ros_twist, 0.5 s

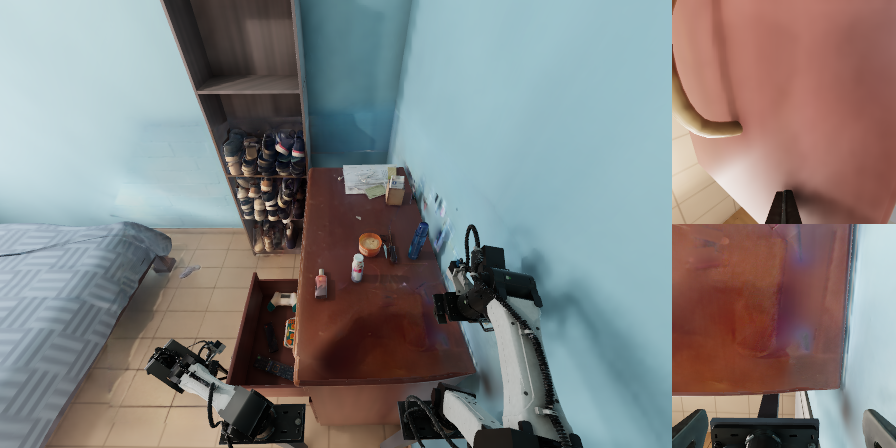R 196 -269 200, 25 0 -97, 0 -100 0, 92. L 186 464 -290, 2 -77 -64, -1 -64 77, 0. Camera -96 43 839, 70 -1 -72, -2 -100 0

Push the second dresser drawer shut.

right_twist: {linear: {x: 0.000, y: 0.000, z: 0.000}, angular: {x: 0.00, y: 0.00, z: 0.00}}
right_gripper: {position: 0.092}
left_twist: {linear: {x: 0.002, y: -0.048, z: 0.006}, angular: {x: -0.16, y: 0.02, z: 0.05}}
left_gripper: {position: 0.000}
